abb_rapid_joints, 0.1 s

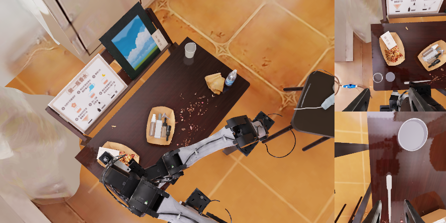R joints 66 120 101 -62 0 -29, 180 171 72, 5 13 -99, 100 7 6, 36. L joints 12 76 99 -86 7 12, 269 270 302, 46 -1 -89, -1 -100 0, 59. Camera 128 215 1230, 18 -20 -96, -75 -67 0
T_ROB_R: MoveAbsJ [65.5,120.1,101.0,-62.2,0.4,-29.1], vmax, fine, tool0;
T_ROB_R: g_MoveTo 35.7;
T_ROB_L: MoveAbsJ [12.3,76.3,99.5,-86.0,7.0,11.6], vmax, fine, tool0;
T_ROB_L: g_MoveTo 59.4;

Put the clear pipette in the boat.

T_ROB_R: MoveAbsJ [65.9,124.8,102.4,-62.2,0.5,-29.3], vmax, fine, tool0;
T_ROB_R: g_MoveTo 36.0;
T_ROB_L: g_MoveTo 59.9;
